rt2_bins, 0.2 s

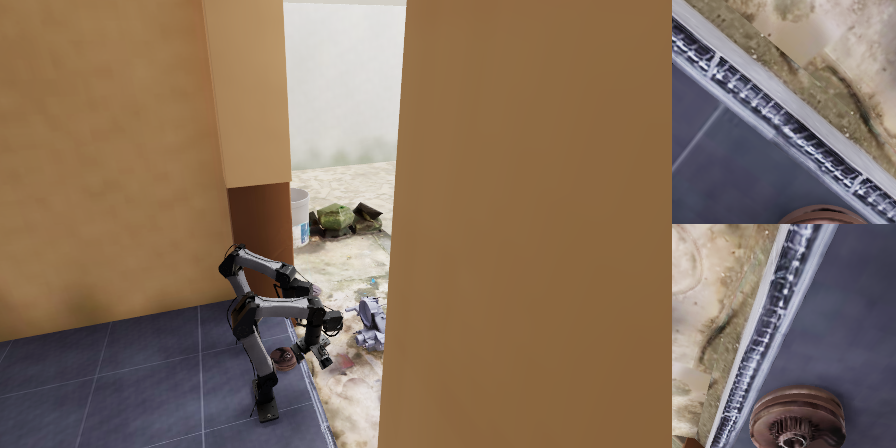R 182 -149 276, -8 21 -98, -94 -35 0, 92. L 178 96 266, 11 13 -99, 65 -76 -3, 63. Camera -87 -1275 1357, 29 86 -42, 95 -32 0

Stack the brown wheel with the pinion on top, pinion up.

0 128 128 128 128 128 128 0 128 128 128 128 127 128 76
